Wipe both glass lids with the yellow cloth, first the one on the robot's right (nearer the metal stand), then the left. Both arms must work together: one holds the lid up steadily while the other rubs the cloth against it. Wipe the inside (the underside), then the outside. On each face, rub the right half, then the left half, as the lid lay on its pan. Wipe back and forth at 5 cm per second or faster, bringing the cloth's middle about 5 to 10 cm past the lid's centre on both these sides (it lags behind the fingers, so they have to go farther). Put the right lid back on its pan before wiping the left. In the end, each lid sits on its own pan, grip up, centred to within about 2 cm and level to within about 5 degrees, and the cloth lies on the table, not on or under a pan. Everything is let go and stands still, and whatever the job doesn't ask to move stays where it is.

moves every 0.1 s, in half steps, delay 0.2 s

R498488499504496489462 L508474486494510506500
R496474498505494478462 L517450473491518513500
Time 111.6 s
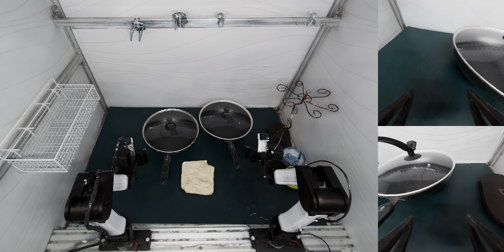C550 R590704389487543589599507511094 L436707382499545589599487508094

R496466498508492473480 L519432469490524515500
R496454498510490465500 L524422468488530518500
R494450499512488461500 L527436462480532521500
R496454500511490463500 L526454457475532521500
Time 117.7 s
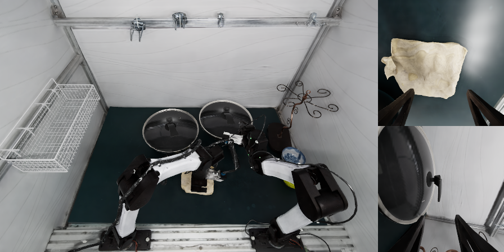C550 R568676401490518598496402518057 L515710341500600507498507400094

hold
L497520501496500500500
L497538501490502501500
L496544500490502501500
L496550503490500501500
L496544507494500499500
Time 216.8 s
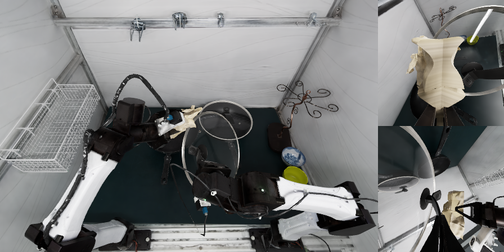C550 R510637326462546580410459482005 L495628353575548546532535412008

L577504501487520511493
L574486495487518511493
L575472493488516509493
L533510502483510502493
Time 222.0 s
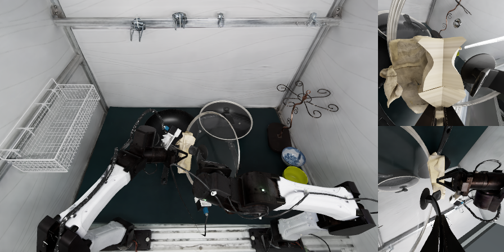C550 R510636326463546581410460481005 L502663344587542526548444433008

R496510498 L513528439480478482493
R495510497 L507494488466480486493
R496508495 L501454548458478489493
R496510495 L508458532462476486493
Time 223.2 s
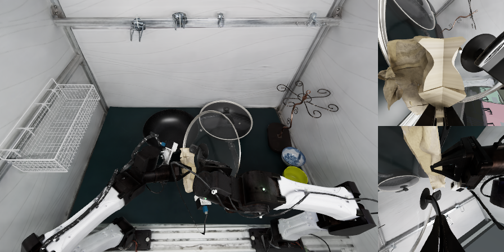C550 R511636327464546581410459483005 L506663335586539531548417471008

R490510492496496500496 L503486481497490494493
R492508493 L506490472498488495493
R493506496 L508490468499488493493
R496502500 L511490472499492493493
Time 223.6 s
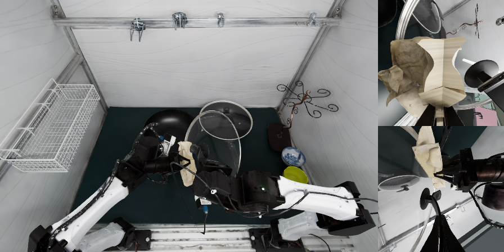C550 R511637327464547580410460483005 L505663339584542533549415483008

R498498504 L511490479500494491493
R502494505 L512488482500496491493
R503492506 L512488482502498492493
R503492506 L512488477502498492493
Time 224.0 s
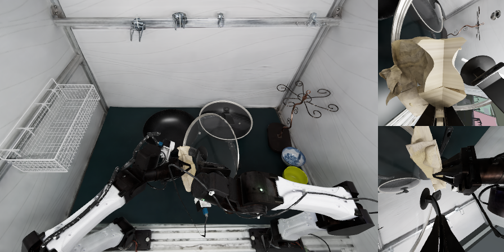C550 R510638326463549579410461482005 L506664335583542537549414487008

R503492506 L513490475500500491493
R503492506 L511492479499502493493
R503492506 L508492489
R503492506 L507492492
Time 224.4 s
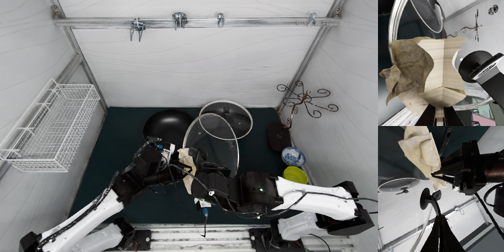C550 R510638326463549579410460482005 L507664332583540539548413489008

R503492506 L507494492
R503494504 L507492492
R503494504 L507494492
R503494504 L506494494
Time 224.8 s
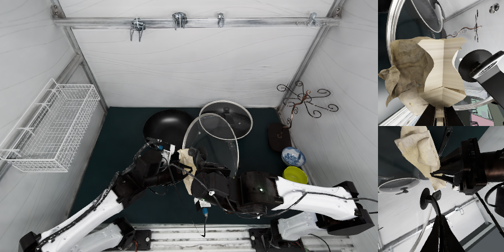C550 R510638326463549579410460482005 L507664333583540539547413489008

R503494504 L506494494
R501494503 L504494493
R500496500 L504496493
L503498495
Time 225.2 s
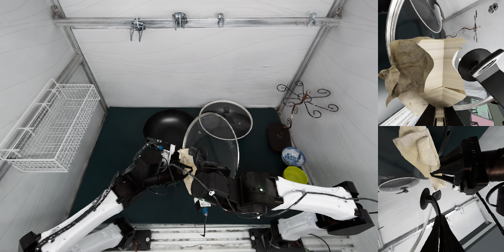C550 R510638326463548580410460483005 L507663332583539539547412489008

L502500496
L502502496
L502502496
hold
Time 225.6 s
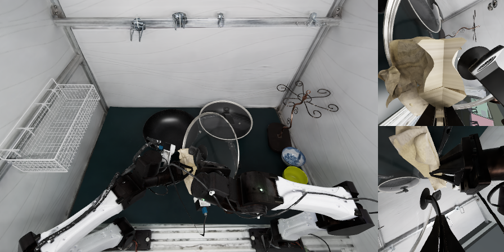C550 R510637326463547580410460483005 L507663332584539539546412488008

hold
hold
hold
hold
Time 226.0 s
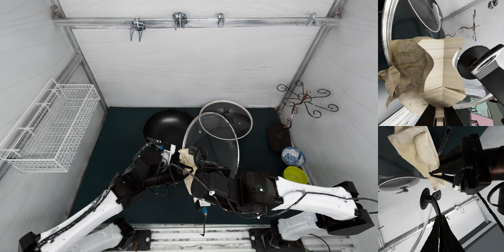C550 R510637326463547580410460483005 L507663332584538538546412488008

L476486489
L453470481
L430456473
R507504499 L439462487503494504493
R526506519498504504496 L433478507504496518493
R540504535496510516496 L424500527502500533493
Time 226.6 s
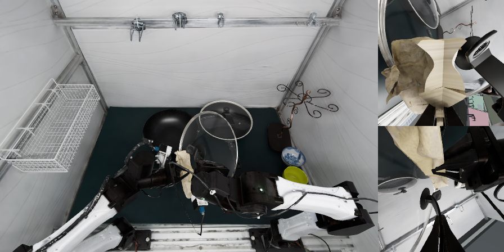C550 R508636326461545580412455483005 L503659328586536535543411487008

R540504535498510517496 L427508533501498535493
R541504541495510522496 L424516527500504541493
R531506540494508528496 L417522514500512546493
R515512531493504526496 L424514513501508539493
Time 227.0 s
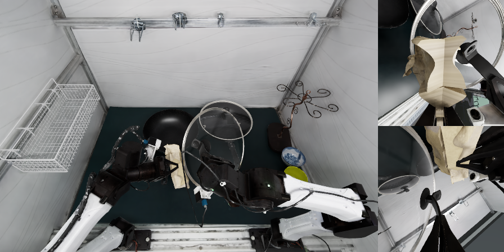C550 R514633332463541583416448488005 L493656331583543535551415486008

R509512534493504530496 L420518513502510542493
R502508538491504538496 L415524506499514547493
R493508530490498535496 L422514505500510541493
R478508540491500538496 L417514505501512544493
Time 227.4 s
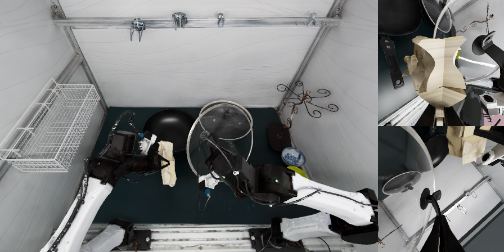C550 R521632340466536587422437496005 L484657336576557531563424484008

R460508549492500544496 L410520501498514549493
R453508540493496542496 L417518502498508545493
R434516546494494540496 L417522502498508545493
R415524552494492540496 L418526496496508545493
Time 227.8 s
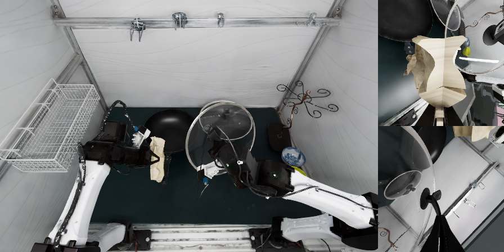C550 R524632348470532590433426503005 L474657341568568528573435479008

R401528560493492542496 L411520504496508548493
R395528563494492545496 L410524506496508550493
R396520562495492547496 L410528501494508549493
R398506561496492550496 L410528499493506551493
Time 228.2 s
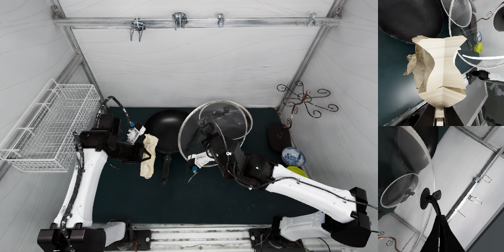C550 R517637359473529592444418509005 L464659345557578526582449473008

R418486542500490546496 L426522494493504542493
R419470545503492549496 L426522494493504542493
R416460550504492555496 L423526495493504542493
R406460563505496557496 L413528500491504545493
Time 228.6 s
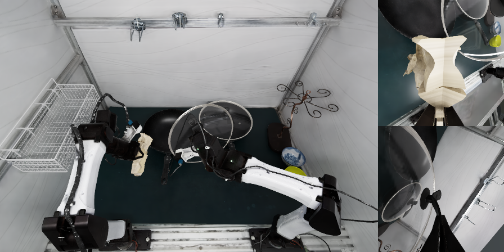C550 R508645367475530592452414514005 L456663347546585524587462469008

R420464550504492550496 L427522496492502539493
R421472548503492549496 L427524496491502541493
R420474550503494549496 L424526497493504542493
R411472563504496555496 L415532501493504546493
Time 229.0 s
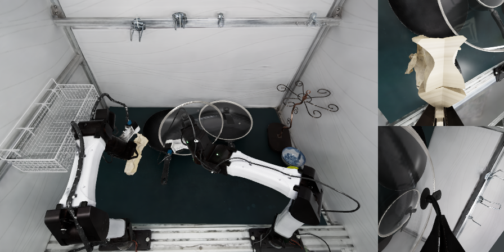C550 R501645376476526594464408516005 L450666349537590522590472466008

R424468547505494549496 L425528500494502540493
R430474549505494549496 L422536501493502542493
R433476552506494547496 L415546501492504548493
R434472555506494547496 L415548501490502547493
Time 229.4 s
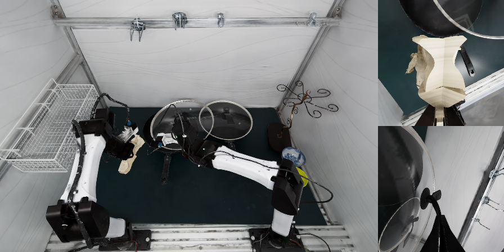C550 R492649384477524594476405518005 L443670351524594522591485461008

R440486556508492541496 L409554505492502553493
R447498551508490536496 L402560508494504556493
R454490539508488532496 L413548505494502549493
R452490538509486530496 L409548507495504552493
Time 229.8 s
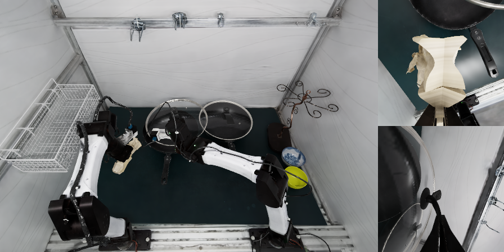C550 R487654393480522595484403519005 L436678353509597520590500457008

R451484535509484530496 L405546512496504553493
R452470529510482533496 L413544505496502550493
R454466523510480533496 L415538506495500547493
R457464515511480531496 L419530506496500545493
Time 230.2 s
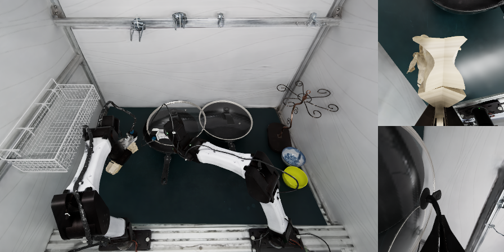C550 R486661398482523596483403520005 L429687356494598521587515453008

R455464512511480531496 L423528504495500543493
R454466509509480530496 L428524499495498538493
R455470507508478527496 L433518498494496536493
R456470506508478527496 L442508493495494529493
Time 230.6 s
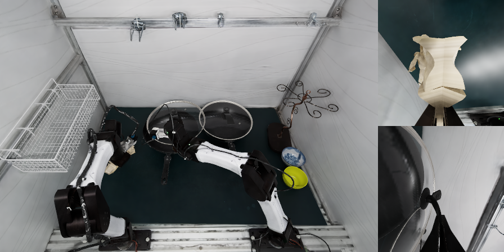C550 R486662400482522596485403519005 L424692358484596522583525450008

R459472505508478527496 L451502489494494524493
R459476505508480527496 L456498485491492520493
R460482503506480526496 L459496482492492519493
R461488504505480523496 L460496481490492518493
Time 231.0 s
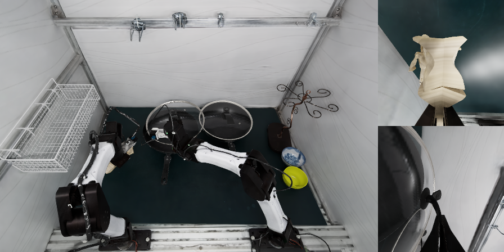C550 R485663400482521596486403519005 L421694360478595524580531449008

R462494502505480523496 L460496481490490518493
R464500503504480523496 L465498481491492516493
R465496501504480523496 L475498484492494511493
R465494501505480521496 L484498487493496508493
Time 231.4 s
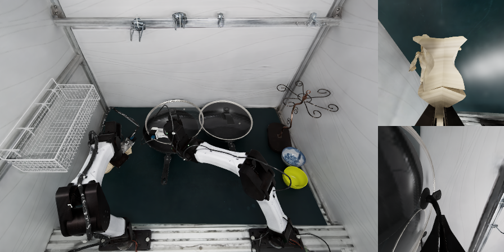C550 R485663400482520596488402518005 L419694359475594523580534450008

R465492501505480521496 L491498491495498504493
R465490501505480521496 L497496496
R465490501505480521496 L500496500
R466490500505480521496 L501496503
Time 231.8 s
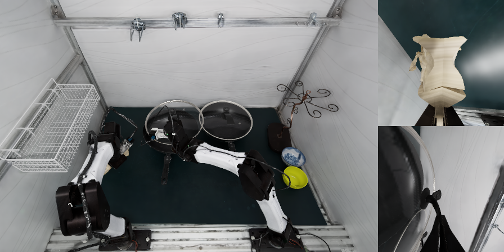C550 R485664400482519596488402517005 L416694357470594519579535450008

R466490500503480520496 L502496505
R469488499502482517496 L502496505
R472486496501484514496 L502496505
R478484495503486511496 L503498504
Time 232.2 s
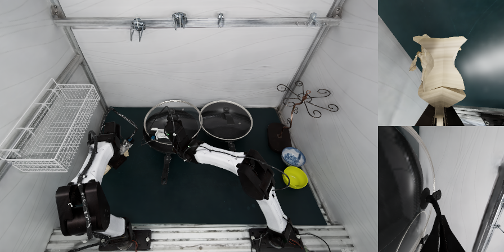C550 R484665401479518596491402517005 L416694357470593519579535450008

R484484496502490508496
R490486497503494506496
R496484500504498505496
R500484500504500505496
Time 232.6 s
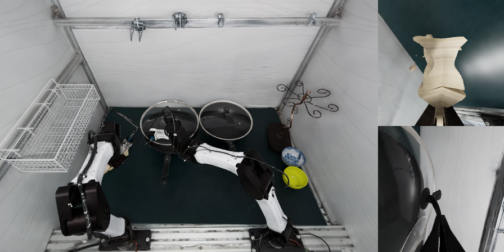C550 R481665400472518594493402517005 L416693357470593519579536450008

R502484501504502505496
R502484501504502505496
R502484501
R502484501
